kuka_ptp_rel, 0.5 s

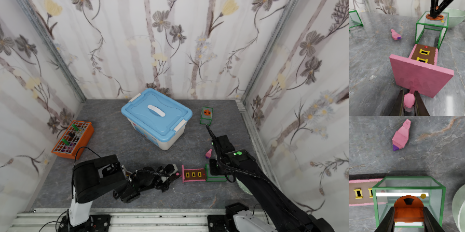R joints 15 64 42 -55 6 15, 207 -268 93, 25 -4 -97, 0 -100 4, 38. L joints -60 119 29 71 9 4, 201 -79 30, 34 -88 -33, -93 -36 -1, 15. Camera -57 -60 803, 63 -1 -77, 0 -100 1

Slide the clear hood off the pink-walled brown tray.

R: PTP_REL {A1 -1.98, A2 -0.56, A3 -0.30, A4 -0.18, A5 -0.49, A6 -1.83}
R: GRIP(20.0)
L: PTP_REL {A1 -0.03, A2 0.15, A3 -0.28, A4 0.40, A5 0.02, A6 0.00}
L: GRIP(0.0)
